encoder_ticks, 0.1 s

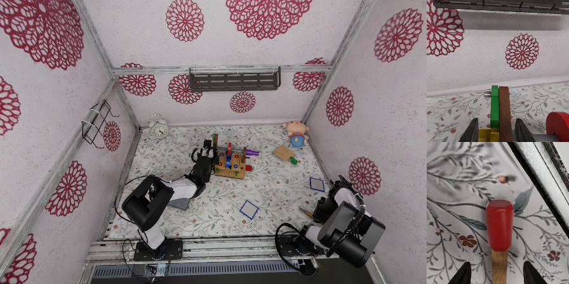R joints -42 71 33 -52 2 87, 114 -420 30, -3 -3 -100, -77 64 0, 46. L joints -39 99 43 54 -27 -1, 410 66 220, 98 -22 -2, -22 -98 1, 34. Camera -133 65 891, 64 -1 -77, -3 -100 -1
1566,2861,2420,1453,2074,3039,46,1600,3172,2535,2659,1739,2031,34

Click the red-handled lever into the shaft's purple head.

1564,2864,2404,1475,2073,3029,46,1600,3172,2535,2659,1739,2031,34
